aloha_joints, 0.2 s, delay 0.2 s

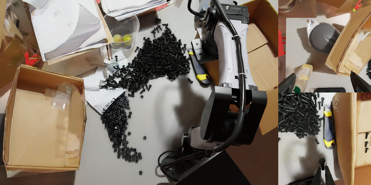R joints -41 86 73 -73 0 -21, 209 -405 152, 8 -5 -100, -33 -94 2, 5. L joints 13 77 97 -86 7 12, 269 274 304, 43 -2 -90, -1 -100 2, 92. Camera -14 -18 932, 29 -19 -94, -55 -84 0
[0.227, 1.350, 1.700, -1.495, 0.126, 0.216, 1.00, -0.707, 1.497, 1.276, -1.267, -0.003, -0.364, 0.06]

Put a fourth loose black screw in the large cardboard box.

[0.227, 1.350, 1.700, -1.495, 0.126, 0.216, 1.00, -0.874, 1.580, 1.433, -1.332, -0.040, -0.583, 0.00]
